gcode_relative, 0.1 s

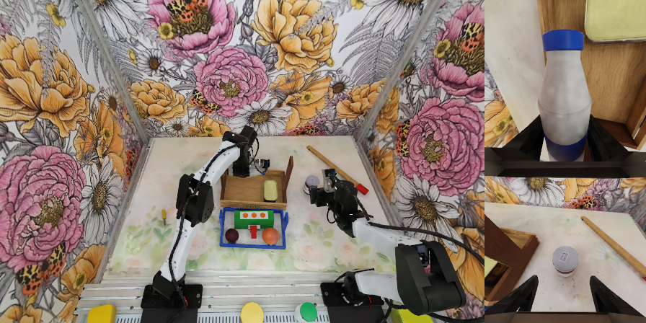R 365 -252 110, 86 13 -50, 15 -99 0, 78. L 460 57 103, 23 -10 -97, -97 8 -24, 54. Camera -126 71 889, 63 -1 -78, -1 -100 0

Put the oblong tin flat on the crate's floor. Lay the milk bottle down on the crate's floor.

T1 G91 G1 X0.0 Y0.0 Z0.0 A0.0 B0.0 C0.0 S78.4
T2 G91 G1 X-0.1 Y-0.1 Z-1.4 A0.0 B0.0 C0.0 S42.9
